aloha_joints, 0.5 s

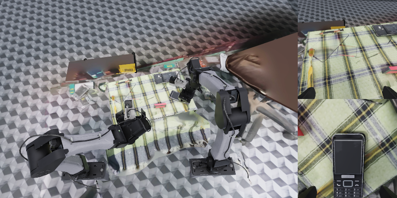R joints 9 111 78 -48 -11 -54, 381 -209 61, 13 23 -96, 90 -44 1, 85. L joints -66 84 42 -10 -52 -49, 258 69 131, 88 -2 -48, 0 -100 4, 91. Camera -103 -17 950, 46 0 -89, -3 -100 -2
[-1.149, 1.473, 0.734, -0.172, -0.902, -0.852, 0.99, 0.163, 1.929, 1.370, -0.836, -0.198, -0.939, 0.92]

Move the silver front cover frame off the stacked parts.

[-1.093, 1.362, 0.692, -0.274, -0.834, -0.824, 0.99, 0.163, 1.929, 1.370, -0.836, -0.198, -0.939, 0.91]
